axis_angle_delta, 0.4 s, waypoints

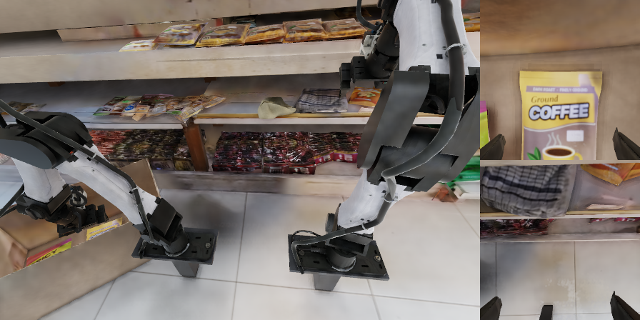R 278 -263 486, 48 -2 -88, -3 -100 1, 92. L 85 577 115, 36 22 -90, 50 -86 -1, 91. Camera -264 -36 736, 74 14 -66, 12 -99 -7

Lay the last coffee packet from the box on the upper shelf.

right position: 0.0 0.0 0.0; gripper: 9.2
left position: -0.7 -1.2 -2.5; rotation: -0.91 0.34 0.22 2.2; gripper: 9.2
